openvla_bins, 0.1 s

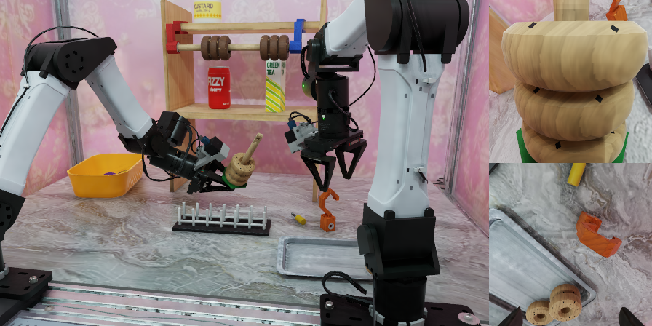R 175 30 800, 10 94 32, 73 -28 62, 73. L -33 49 981, 92 38 13, -20 71 -68, 20. Camera 358, 0 -97 -25

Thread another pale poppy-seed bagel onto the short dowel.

136 135 120 118 126 125 197 128 128 128 128 128 128 21
